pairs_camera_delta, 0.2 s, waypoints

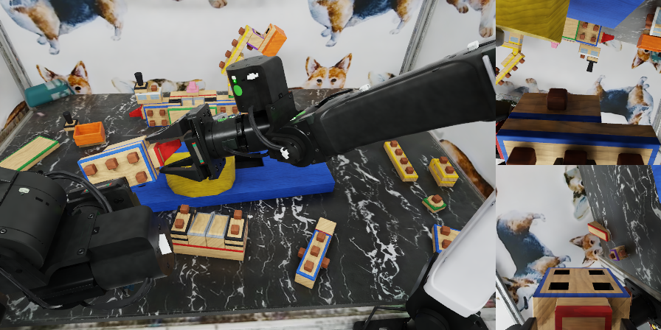R -136 -19 496, -96 17 24, 25 88 39, 51. L -188 32 461, -8 -41 91, -96 26 3, 13. Camera 505, 0 -74 -67

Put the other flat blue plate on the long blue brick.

R: position x=+44 y=-7 z=-11 rotation rx=-0.2 ry=-0.4 rz=-0.4 grip=+1 | L: position x=+0 y=-3 z=+0 rotation rx=-1.3 ry=+0.5 rz=-3.2 grip=-13
